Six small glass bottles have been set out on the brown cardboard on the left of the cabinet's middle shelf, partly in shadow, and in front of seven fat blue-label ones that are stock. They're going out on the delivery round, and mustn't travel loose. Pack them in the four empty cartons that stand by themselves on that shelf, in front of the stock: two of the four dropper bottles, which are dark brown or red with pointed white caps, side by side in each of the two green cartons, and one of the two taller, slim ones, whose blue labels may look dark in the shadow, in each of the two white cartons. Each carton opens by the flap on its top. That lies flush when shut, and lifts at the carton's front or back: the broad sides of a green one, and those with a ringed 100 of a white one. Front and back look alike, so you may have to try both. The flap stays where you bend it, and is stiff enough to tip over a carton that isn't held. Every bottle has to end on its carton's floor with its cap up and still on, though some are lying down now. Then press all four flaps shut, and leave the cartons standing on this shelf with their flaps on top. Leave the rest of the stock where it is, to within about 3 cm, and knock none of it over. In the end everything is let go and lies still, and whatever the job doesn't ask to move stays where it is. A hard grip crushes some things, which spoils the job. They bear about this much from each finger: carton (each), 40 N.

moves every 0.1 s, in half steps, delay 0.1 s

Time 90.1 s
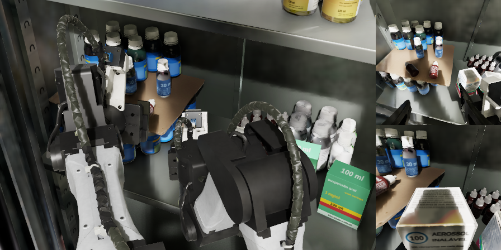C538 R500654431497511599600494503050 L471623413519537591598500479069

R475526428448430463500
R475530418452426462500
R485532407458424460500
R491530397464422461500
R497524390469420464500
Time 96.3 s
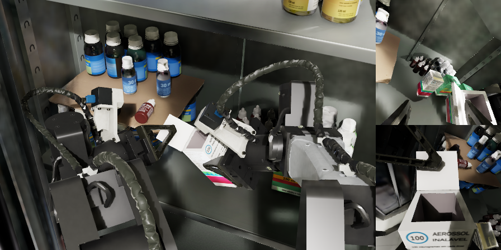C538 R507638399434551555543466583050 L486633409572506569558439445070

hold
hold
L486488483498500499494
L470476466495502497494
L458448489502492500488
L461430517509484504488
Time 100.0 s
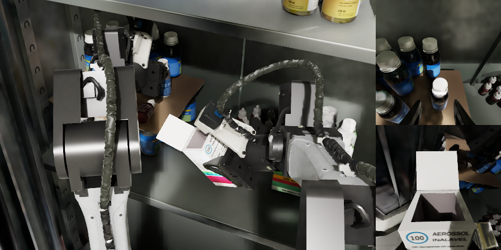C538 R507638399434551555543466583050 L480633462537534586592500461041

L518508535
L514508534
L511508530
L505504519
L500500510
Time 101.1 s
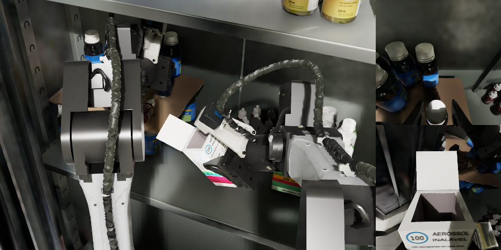C538 R507638399434551555544466583050 L484635469537535586592501460036

L498504500500500498488
L502470491510504491488
L504436483519510483488
L507410468540518470488
L505390450556524460494
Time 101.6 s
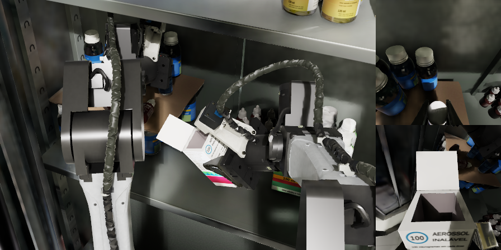C538 R507638399434551555544466583050 L485633469540530587591498459022

L500386438563524455494
L500378436566524456494
L497376427563520455504
L494386419559518454500
L476404397546506448500
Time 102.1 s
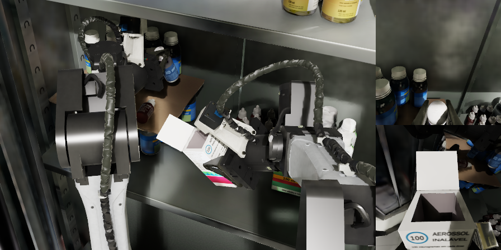C538 R507638399434551555544466583050 L483621461550492586585485449022

L462420379534498445500
L447442369511486448500
L438438365499476451500
L437438361488470458500
L438458365477468462500
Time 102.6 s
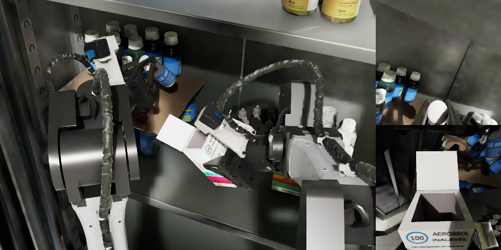C538 R507638399434551555544466583050 L477614440540472587580463452022

L448492374463476465500
L457520385456482469500
L479536398453496476500
L497546408453510482500
L525550431457526493500
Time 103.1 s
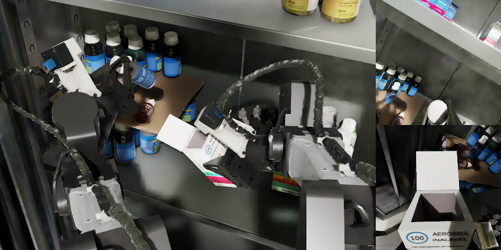C538 R507638399434551555544466583050 L469599412523473593579450466022

L545546446466540504500
L569536461475554514500
L577528468481560523500
L582528475489554523500
L577532480493544522500
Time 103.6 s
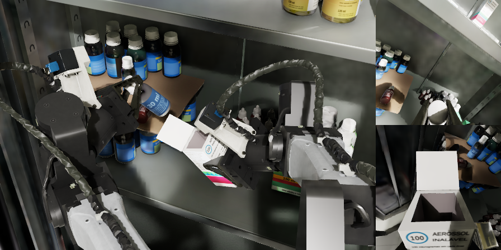C538 R507638399434551555544466583050 L477603403546489588573448456022

L574542481495530513500
L566546483498518509500
L540536487499506504500
L515532492
L498518499499494502500
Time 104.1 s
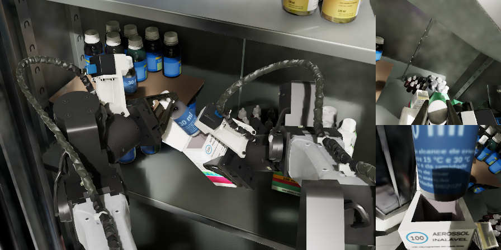C538 R507638399434551555544466583050 L490609401563494578565449444022

L494516499500494502500
L496516499
L497516497
L497512497
L499504496
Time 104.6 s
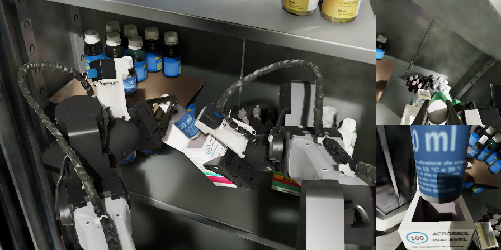C538 R507638399434551555544466583050 L490611401561495579567449446022

hold
hold
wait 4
L499506502500498502500
L501512504503496503500
L505516503503496503500
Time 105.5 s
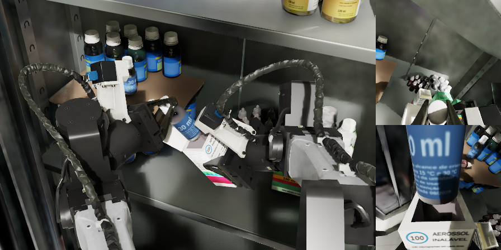C538 R507638399434551555544466583050 L490612401560495580568450446023

L509514502
L516512500
L522514499504502501500
L518508500
R498496499 L514504499
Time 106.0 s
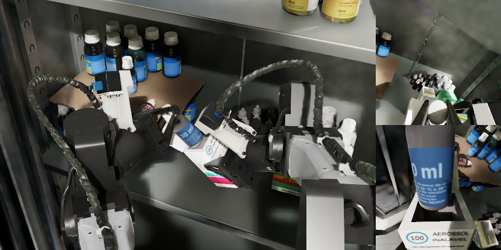C538 R508639400435552556544466583050 L491616401558496581570451448023

R498494499 L510496498
R496494499 L506492499
R496494499 L506492499
R498496499 L506492499
R500496500 L506492499
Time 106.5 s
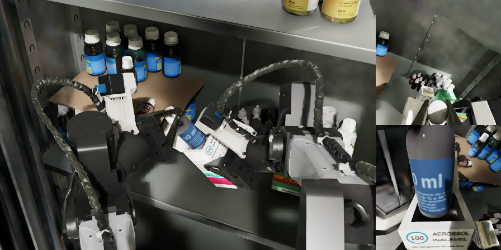C538 R507639399434552555544467584050 L492616401559495581569451447023

L504494499
L502496500
hold
hold
hold
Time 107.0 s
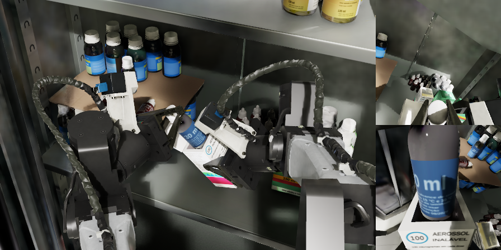C538 R507639399434551555544467584050 L492615401559494580569452446023

hold
L507510504
L514520507499498502500
L518530508
L518536508502494501500
L518538506504494501500
L518536506504494501500
